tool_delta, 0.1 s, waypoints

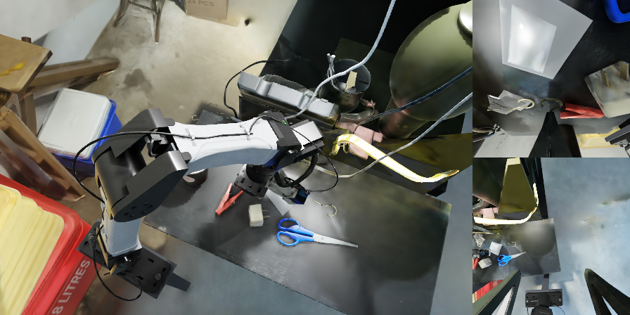R 388 505 70, 25 88 41, 86 -1 -51, 92. L 29 779 271, -17 98 8, -46 -1 -89, 2. Camera 814, -1 92 39, 100 1 0

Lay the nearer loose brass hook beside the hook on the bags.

R500500500 L487494513501499506498
